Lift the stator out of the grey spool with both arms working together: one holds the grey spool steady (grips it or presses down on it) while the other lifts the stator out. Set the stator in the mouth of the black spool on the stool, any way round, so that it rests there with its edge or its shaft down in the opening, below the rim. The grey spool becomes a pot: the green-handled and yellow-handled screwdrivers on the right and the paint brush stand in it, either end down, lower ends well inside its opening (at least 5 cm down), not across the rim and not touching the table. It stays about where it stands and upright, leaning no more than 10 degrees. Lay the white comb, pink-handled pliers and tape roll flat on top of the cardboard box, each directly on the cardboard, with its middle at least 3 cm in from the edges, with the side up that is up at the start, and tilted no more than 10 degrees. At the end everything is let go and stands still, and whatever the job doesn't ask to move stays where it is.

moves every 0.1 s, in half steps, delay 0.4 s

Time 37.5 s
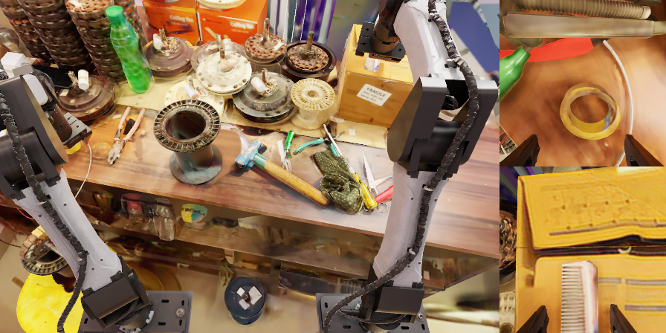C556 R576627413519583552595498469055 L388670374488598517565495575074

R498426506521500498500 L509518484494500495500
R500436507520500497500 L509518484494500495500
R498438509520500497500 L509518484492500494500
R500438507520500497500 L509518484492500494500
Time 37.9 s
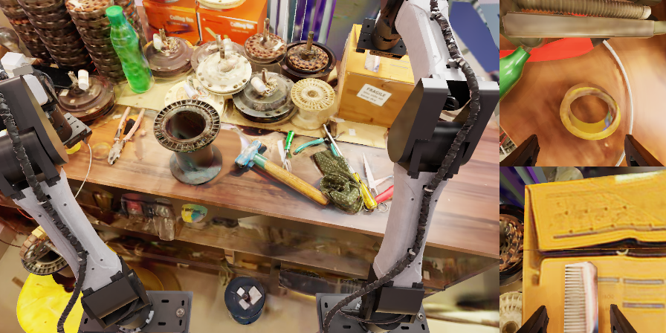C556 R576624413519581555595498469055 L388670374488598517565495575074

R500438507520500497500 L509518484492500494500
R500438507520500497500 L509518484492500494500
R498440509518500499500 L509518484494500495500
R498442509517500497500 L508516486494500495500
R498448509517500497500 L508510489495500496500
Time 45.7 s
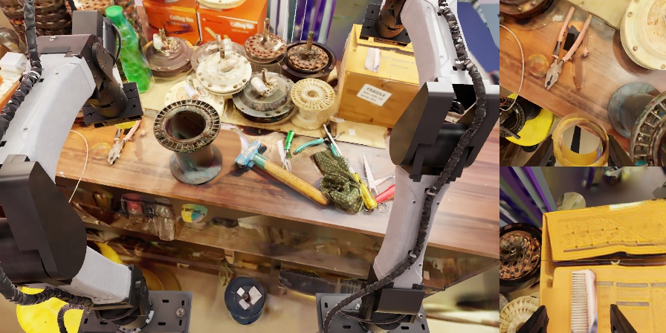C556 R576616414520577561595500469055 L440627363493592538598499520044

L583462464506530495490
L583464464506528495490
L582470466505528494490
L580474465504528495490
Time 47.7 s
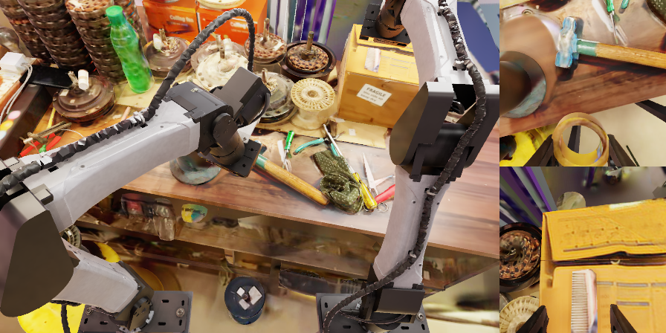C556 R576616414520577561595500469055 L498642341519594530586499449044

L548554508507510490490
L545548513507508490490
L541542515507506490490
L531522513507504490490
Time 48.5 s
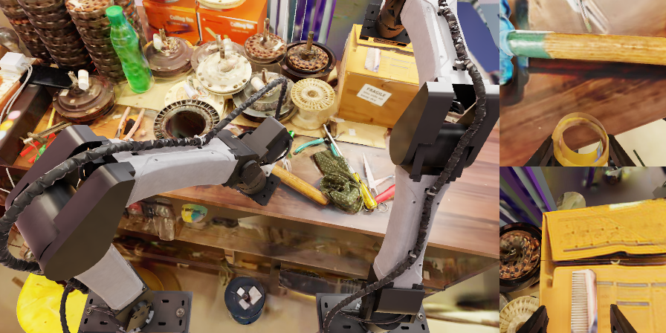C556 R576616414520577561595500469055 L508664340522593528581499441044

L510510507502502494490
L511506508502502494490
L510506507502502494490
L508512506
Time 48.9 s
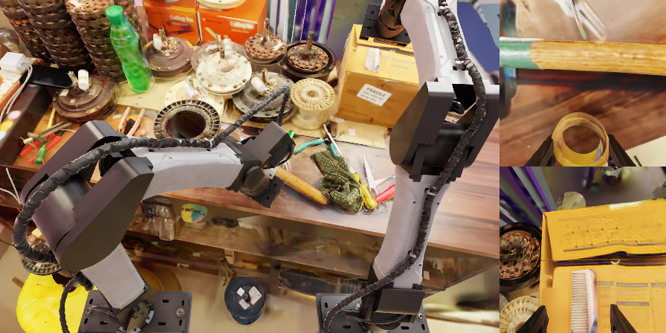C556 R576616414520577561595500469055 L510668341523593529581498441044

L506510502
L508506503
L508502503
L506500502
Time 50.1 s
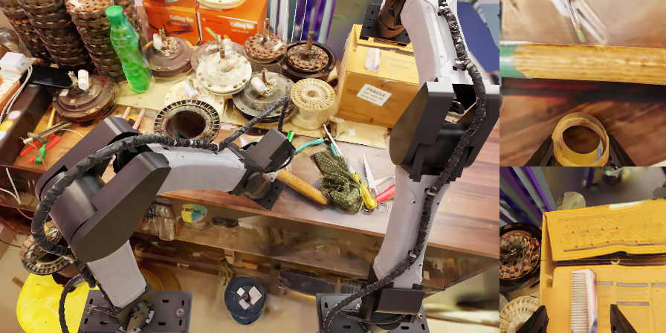C556 R576617413520577560595500469064 L511671343525592531581498441055

R471480476513490499500 L499484494
R464484471513488499500 L494460491
R460486473513486499500 L489438487
R459490478513486499500 L486408489
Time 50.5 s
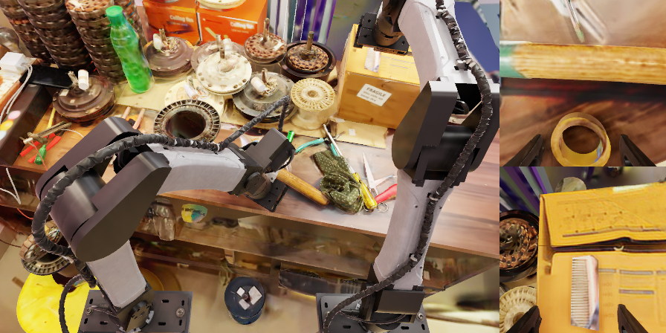C556 R573619408519579559596499471067 L512671343525592530580498440066

R463492480512486501500 L484388498
R469492487512488501500 L486396502
R473494490510490503500 L474402505498498499500
R473498490510490503500 L462410507496496502500
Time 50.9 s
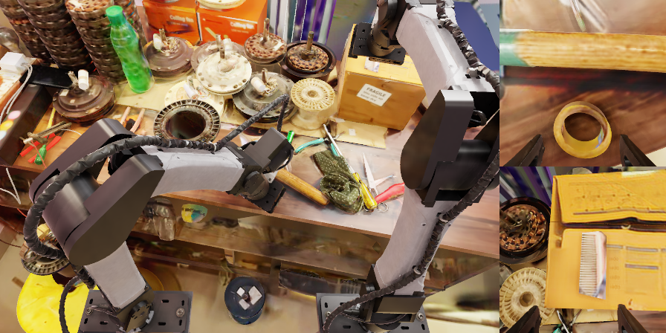C556 R568619401516578561597499476067 L509667340524593529580498440066

R469500487510488503500 L457404511496494502500
R469502485509488502500 L456398512
R469500487509488502500 L454396511497496500500
R469502487510488503500 L452398512497496500500
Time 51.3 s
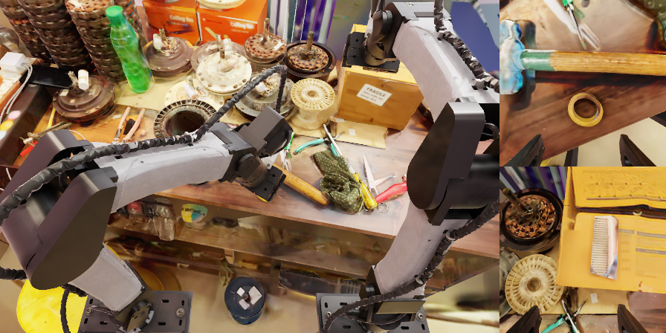C556 R564620396514577563598499480067 L508654342525592530580497441066

R478500496509492502500 L463424503
R478502493509492502500 L459428502494498501500
R473504493509490502500 L452426504494496501500
R472508487509490502500 L452420512
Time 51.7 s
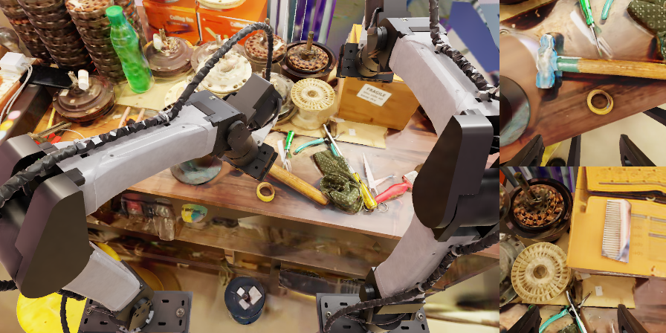C556 R560622391511576564599499484067 L502640346524592531583498444066

R469510482509488502500 L444428518497494500500
R465512480510488503500 L436442520493494502500
R461516476509486502500 L427460525493492502500
R457516474510486503500 L423474530490492503500
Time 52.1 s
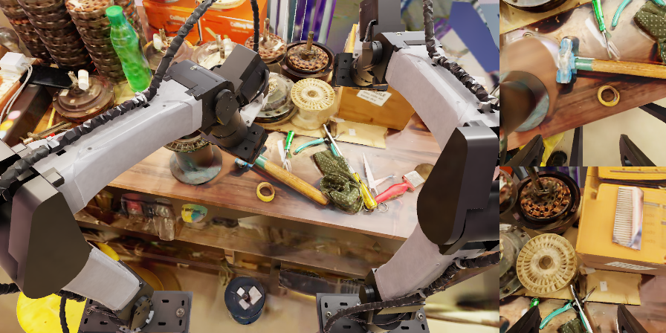C556 R557625387509576565599499487067 L496630350522593531584497446066

R458516476510486503500 L424488529490494503500
R459516475510486503500 L428488534492496501500
R459516478510486503500 L430486535494496501500
R458516476510488503500 L431484536496496499500
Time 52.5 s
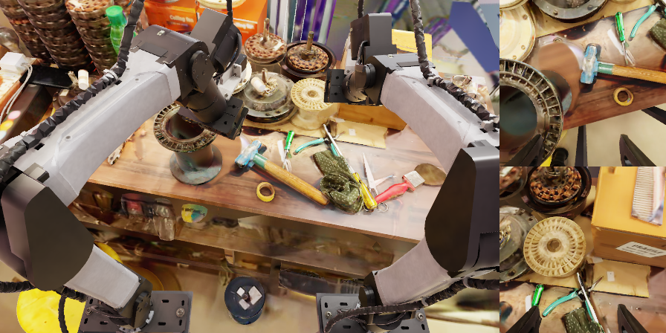C556 R552629381505575566600499493067 L486624355519593531588498452066

R459518475510488503500 L431484536496496499500
R461518476510488503500 L431486536496494499500
R463518476510490503500 L431486536496494499500
R465516477509490502500 L431486536496494499500
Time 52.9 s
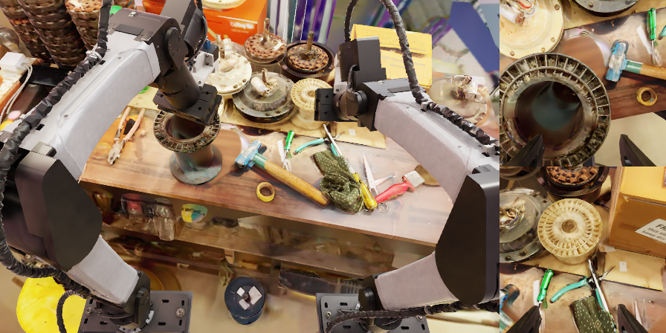C556 R546634374501574567600500500067 L473624362516595528590497458066

R463516476509492502500 L431486536496494499500
R466516475509492502500 L431486536496494499500
R465520474509494504500 L432490535496494499500
R467520473509494504500 L432494532496494499500
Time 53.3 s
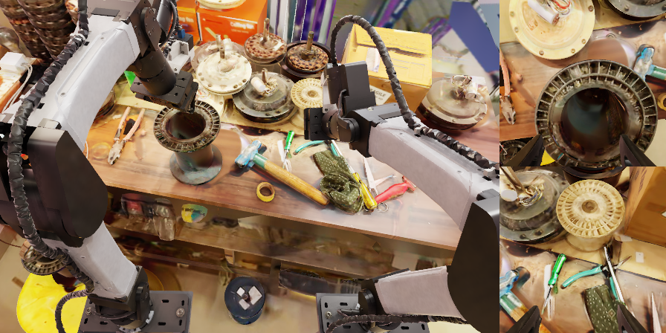C556 R540639367495573568600500507067 L461624370513596526593497463066

R465520474509494504500 L436506530494494498500
R465518474509494504500 L439514529494494498500
R463518476509496504500 L444528528494494498500
R466518475509496504500 L448536526497494498500
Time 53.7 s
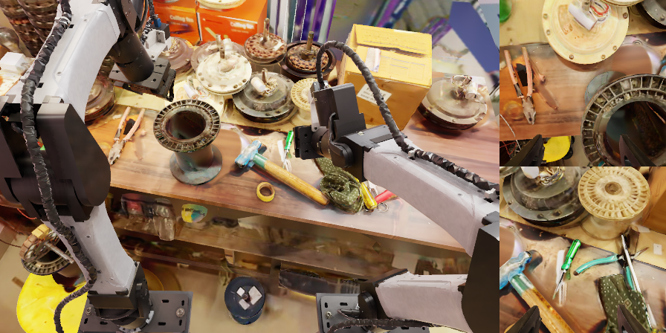C556 R534644360491572569599499514067 L450624378511596525595498468066

R466518475508496503500 L453544527498494499500
R467518473506496505500 L455548531
R466518475508496506500 L455558531501496498500
R466520472508496506500 L455564531500494497500
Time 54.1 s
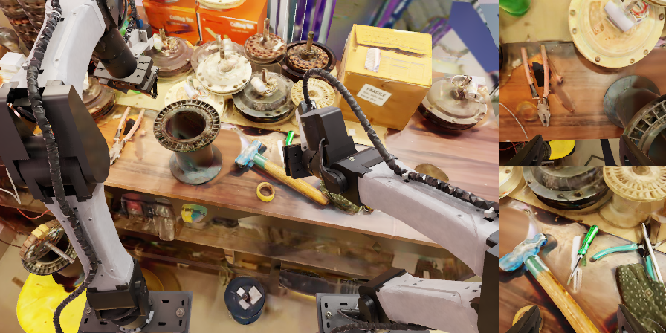C556 R528648352486571569598499521067 L440630383509597521596497473066

R466522472508496506500 L452564534501494498500
R466520475508498506500 L452562534501494498500
R477510491506502505500 L467540525
R481506496506502505500 L469536522501496498500
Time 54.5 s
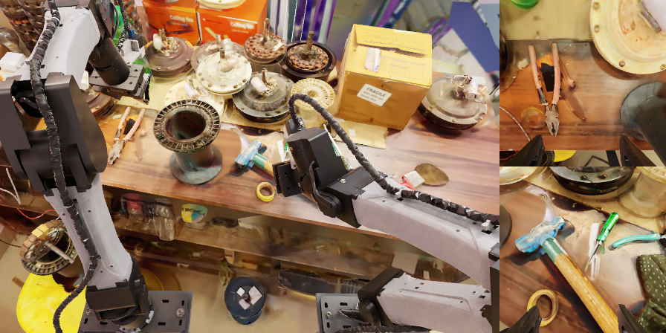C556 R522653346482570569596499527067 L433639387508598520597497476066

R482506497506504505500 L473530520
R483514490505502504500 L470530520503496500500
R489514494 L474522515
R493512500503504502500 L478516513
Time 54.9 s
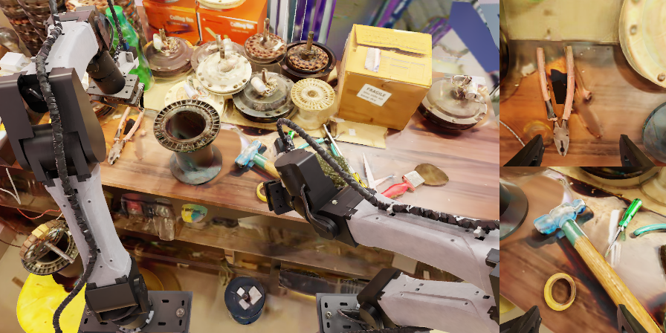C556 R518656340478569569595499531067 L427649391507598519598497479066

R493510502 L479514512501496498500
R491512498 L480516510
R493512500502502501500 L480516510
R494512501 L482508511
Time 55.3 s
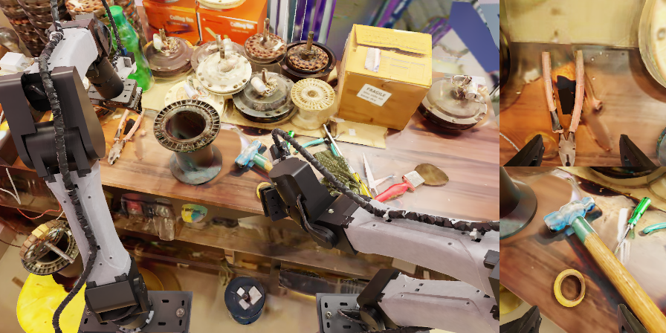C556 R516658338476567570595499532067 L424654393507598519598497480066

R498510503 L483498513
R496512502 L485496514
R494512501 L482498514504496501500
R496512499 L483498513
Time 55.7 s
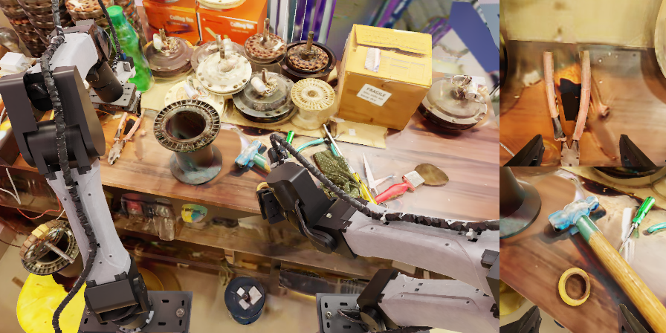C556 R515658337476567570594500533067 L422658394507598517598496481066

R498510503 L484496511
R501510506 L486492509
R501508506 L487490508
R501508506 L487488508
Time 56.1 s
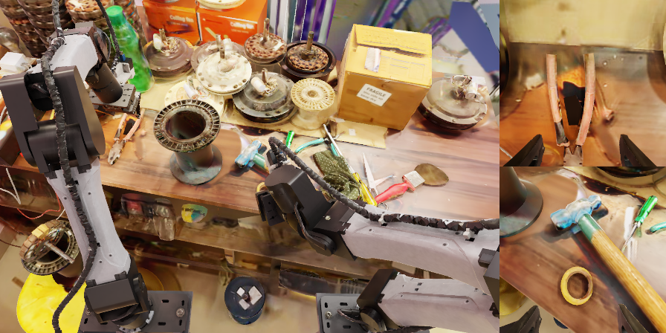C556 R514659336475567570594500534067 L421659394507598518598497481066

R501510506 L488490506
R501510506 L488490506
R501508506 L486490505
R502508504 L488490506
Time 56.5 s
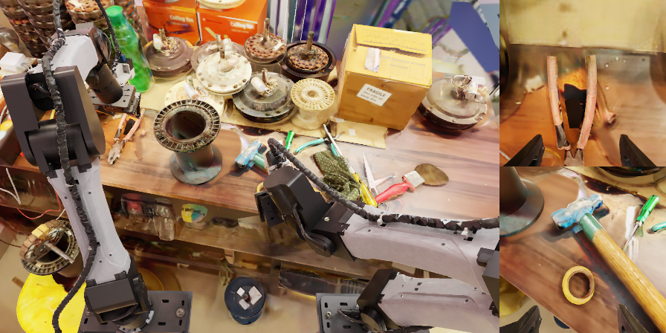C556 R514659337475566571594500533067 L421659395507598518598497481066

R502508504 L488490506
R502508504 L488490506
R502508504 L486490505
R502508504 L488490506
R500508503 L490492503
R500506503 L493494500
L494496501
L494496501
L494496501
L494496501
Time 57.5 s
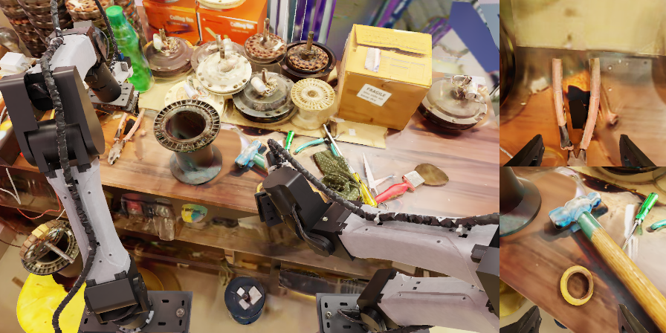C556 R514660337477567571595499532067 L420659396506598519598497481066

L494496501
L496496499
L497498498
hold
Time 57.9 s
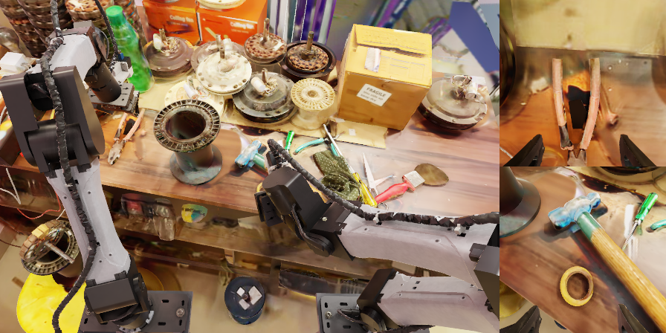C556 R514660337476566571595500532067 L420659396506598519598497482066

hold
hold
R499502504 L501504498498500499511
R496506509 L500508500498500499511
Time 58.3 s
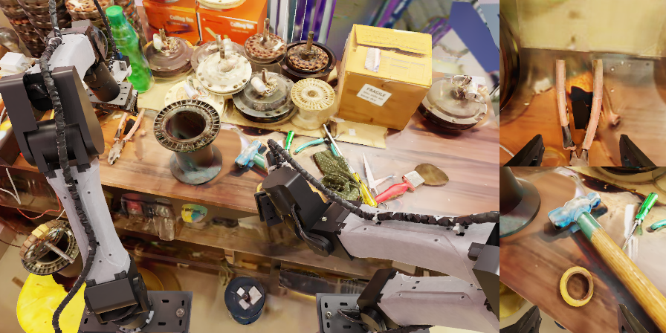C556 R514660337476566571595500532067 L420658396506598520598498482066

R491514518 L499522504498500499506
R485516527 L498532509
R482518531 L499542512
R480514535504496505500 L499542514
R478502533505496506500 L499534512503498500500
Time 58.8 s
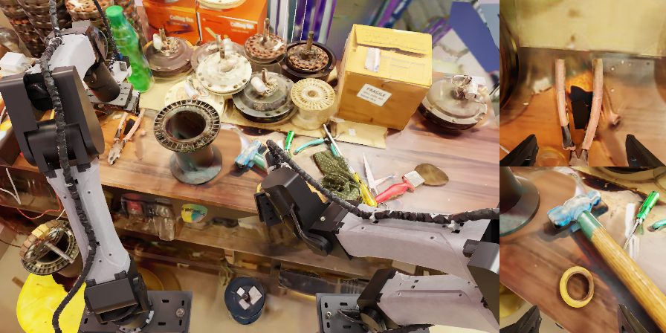C556 R513663338478568570595499532067 L420660396506598518598497482076

R477498528505494506500 L500534507
R478496523505494506500 L500534503
R480498520505494506500 L503534500
R483498517505494506500 L503530500
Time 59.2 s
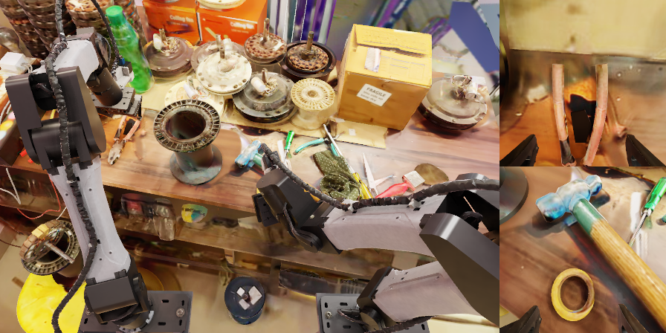C556 R513668340480569569595498530067 L419665398506598519598497482076

R485500514504494505500 L503528500
R489504512502496504500 L503528500
R492508507 L502526497
R494508505 L504524495
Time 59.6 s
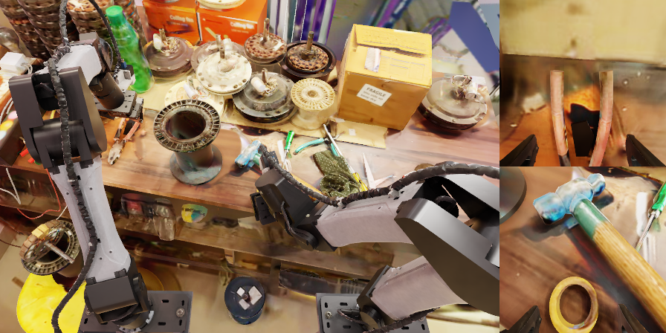C556 R512670342478568570595498531067 L419668398506598519598497482076

R495506504 L504522495
R498504503 L504518495
L504516495
L504516495
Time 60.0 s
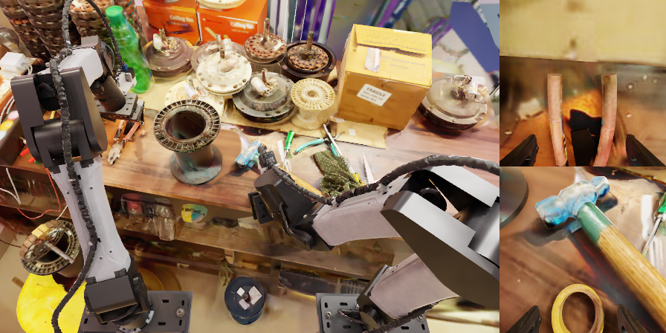C556 R511671343477567571595499531067 L419670398506598519598497482076

L504516495
L504512495
L502508497
R498504499 L502508497
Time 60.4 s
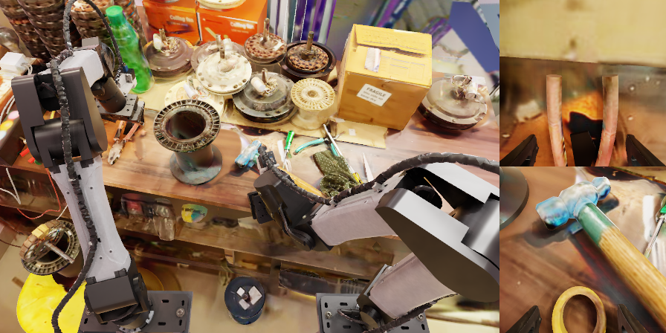C556 R510671343477566571595500531067 L419671399506598520598498482076

L502508497
L502508497
L504508495
L504508495
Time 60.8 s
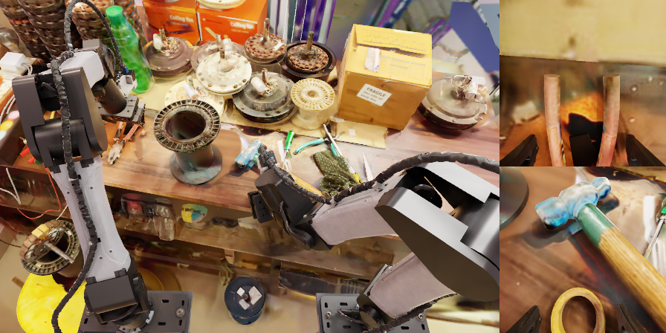C556 R510671343476567571595500532067 L419672398506598519598497482076

L502506497
L502506497
L502506497
L502506497
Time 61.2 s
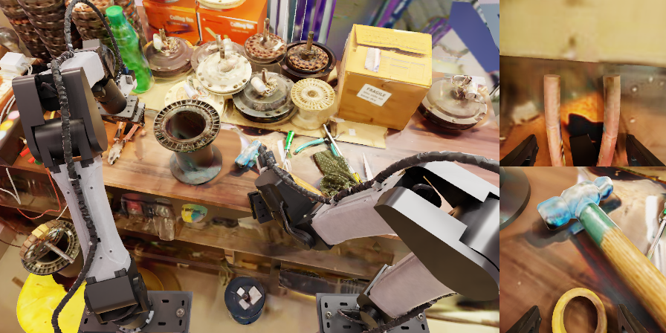C556 R510671343476567571595500533067 L419672398506598519598497483076

L502504497
L502506497
L502506497
L502506497
L502506497
L502506497
L502506497
L502504497
L502504497
L502504497
L504504498
R501500498500500500460 L502504497500500500460
R501500498500500500460 L502504497500500500460
R501500498500500500460 L504504495499500502460
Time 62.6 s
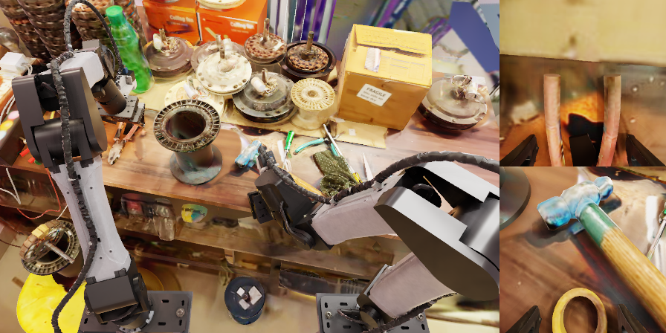C556 R510671343476567571595500533067 L419672398507598519599497483076

R501500498500500500460 L502504494499500502460
R501500498500500500460 L502504494499500502460
R501500498500500500460 L502504494499500502460
L502504494
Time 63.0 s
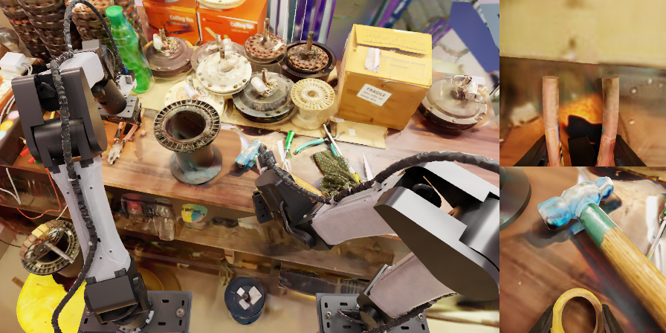C556 R510671343475566571595500533040 L419672399507598520599496483055

L502504494
L502504494
L502504494
R501494496 L502496494
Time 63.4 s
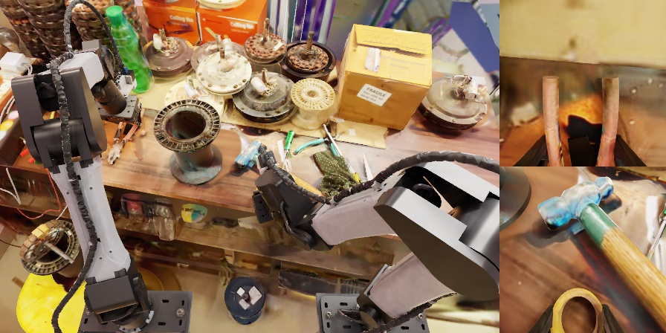C556 R510671343475566571595500533040 L419672399507598521599496483055

R503488492 L500488493
R507468483 L500464490
R512450477 L501438488
R519424487502504501490 L504404481500494503490
R531414498500506500490 L509368477505488504490
R547414527500512497490 L517338473512476507490
R533436532500510497490 L515348486517480507490
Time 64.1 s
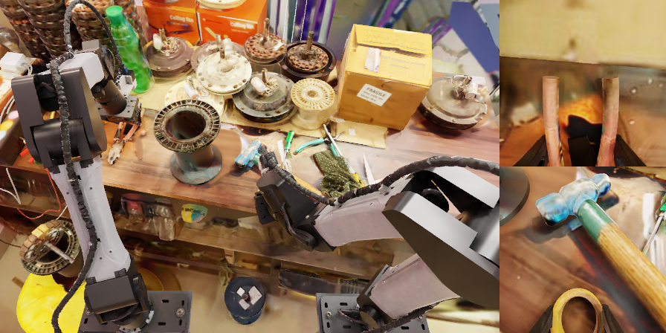C556 R512669342476567570595500533040 L419672398507598520599496483055

R538438546500510497490 L522342484521474508490
R543438556498508496490 L535352473517464507490
R554418582501512498490 L545352459515454506490
R547414584506510502490 L546352454515452506490
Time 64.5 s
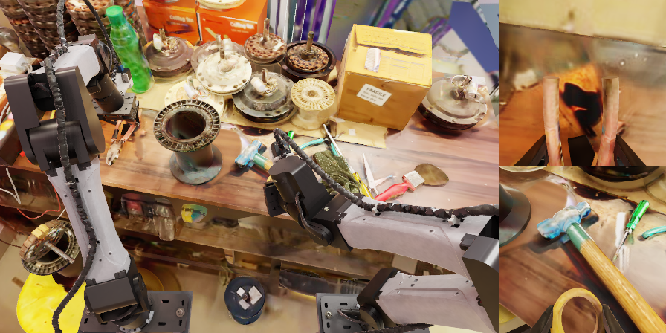C556 R518657344480566573596501526040 L420660393506598518600496492055

R535428570504506501490 L542358454516454505490
R526450552500502500490 L529374457515458506490
R525452551500502500490 L526382457515456506490
R526446556503504500490 L526380457517452507490
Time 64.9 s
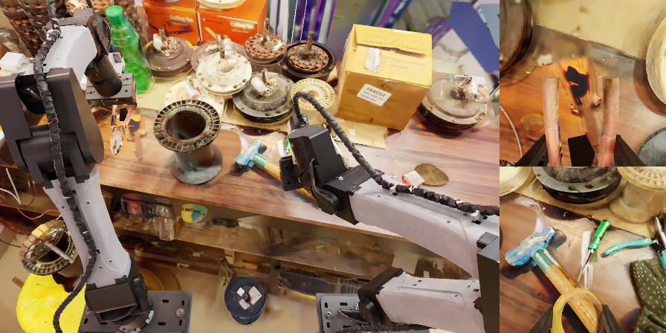C556 R528648355487566574599500517040 L427645390500597524599497510055

R519448549 L523384465518460509490
R521444553504504501490 L526384462523456509490
R527442557504506501490 L528388456523450509490
R536434569504510501490 L530402450523448509490
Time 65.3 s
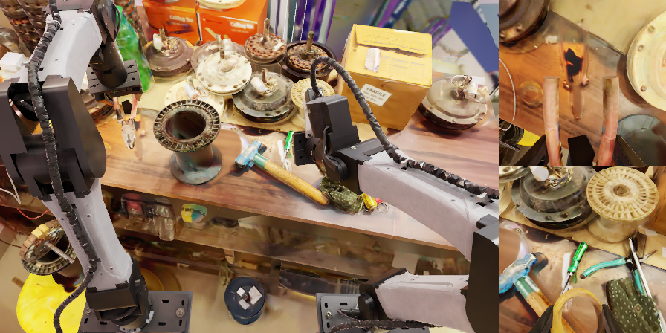C556 R534643363491568573599500512040 L432635384494597524595498530055

R539430571504510501490 L532412449523446509490
R528440556504506501490 L519422457521456508490
R530444554504506501490 L510434460520460507490
R531446555503506500490 L506442462518464509490
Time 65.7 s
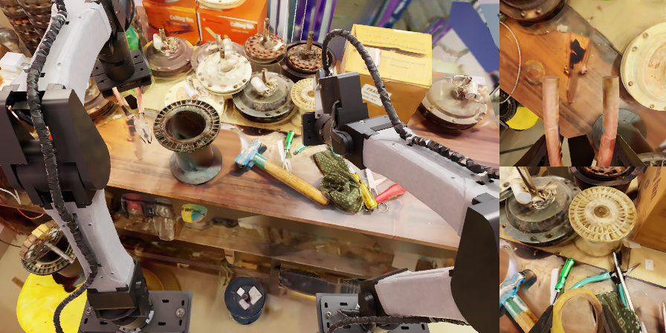C556 R539637372495568573600499507040 L438626380487596525587499549055

R535442560503508500490 L507444463518466509490
R537436564506508499490 L507446468516474509490
R538436563504510501490 L504448471514478508490
R532444554504508501490 L496450475514484508490
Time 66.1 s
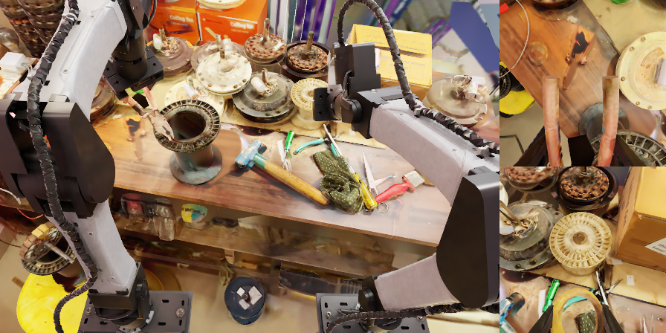C556 R545631380499568573600500501040 L443622376480594526576498565055

R536446556503508500490 L493450480514488508490
R537448557503510500490 L492450484514494508490
R527456545503506500490 L492450484514496508490
R530462547503508500490 L492450484512500507490
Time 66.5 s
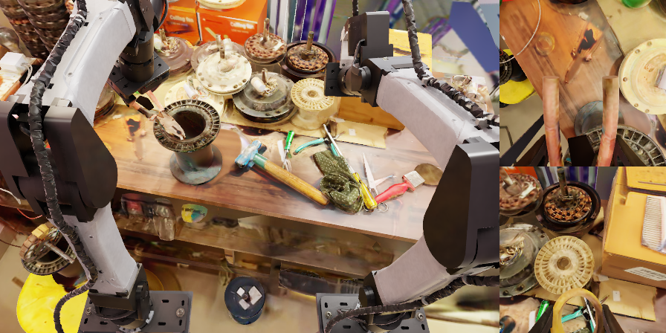C556 R553624391504567574600499495040 L445621373476594525568498573055

R535466550503508500490 L493450485512500507490
R543464569503512500490 L493450485511500508490
R550470574503514500490 L493452485511500508490
R549476571503514500490 L493452485511502508490
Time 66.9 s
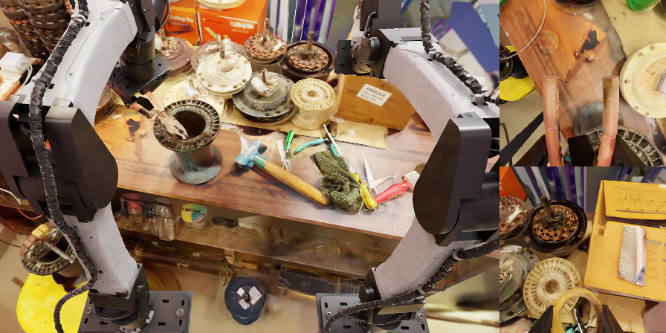C556 R558619399508568573599499489040 L445621373475594525566497575055

R551482570503514500490 L494452488512502507490
R553486569503516500490 L494452488512502507490
R555490570503518500490 L494452488512502507490
R553496569503518500490 L494452488512502507490
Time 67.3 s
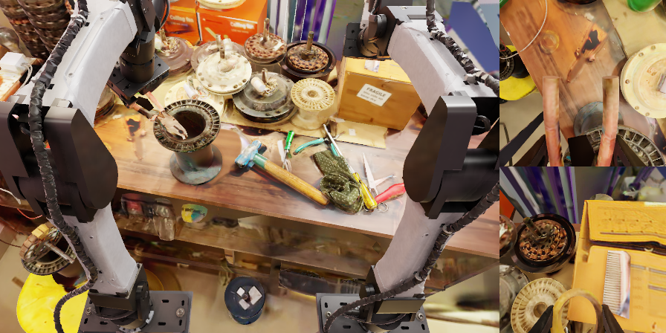C556 R566617411513568572599499483040 L445621373475594525566497575055

R553504566503518500490 L495452486512502507490
R546514559502516501490 L494456488511502506490
R539518548502514501490 L496468492508502506490
R528516536500512500490 L497482498504500505490
